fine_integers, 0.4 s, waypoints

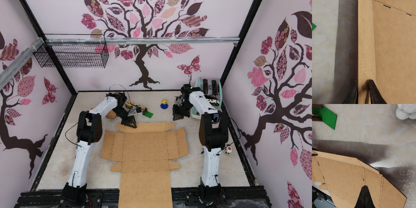R 405 -186 106, 1 42 -91, -1 -91 -42, 0. L 411 63 31, -27 -60 -75, -94 -1 34, 18. Camera -143 -54 879, 65 -2 -76, -3 -100 0
40502,-18554,10599,-27065,93,-89,0,41146,6345,3124,18284,-16165,2728,1806

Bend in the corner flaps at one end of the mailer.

40504,-18554,10603,-27065,106,-113,0,39226,6021,2977,17852,-15150,2199,1646
